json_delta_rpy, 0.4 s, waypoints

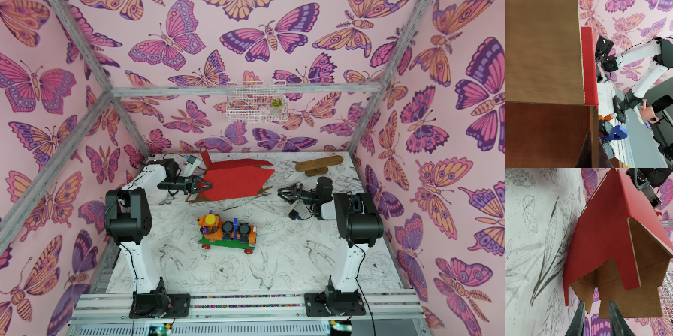R 397 -145 120, 32 94 -12, 10 9 99, 23. L 380 145 205, 0 -99 -16, -72 -11 69, 3. Camera -107 -27 906, 63 0 -77, -1 -100 -1

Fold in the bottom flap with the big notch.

{"right": {"position": {"x": -6.8, "y": 1.5, "z": 22.4}, "rotation": {"roll": 1.6, "pitch": -4.3, "yaw": 4.9}, "grip": 0.26}, "left": {"position": {"x": -2.8, "y": 2.3, "z": 8.9}, "rotation": {"roll": 0.2, "pitch": -1.2, "yaw": 0.3}, "grip": 0.00}}
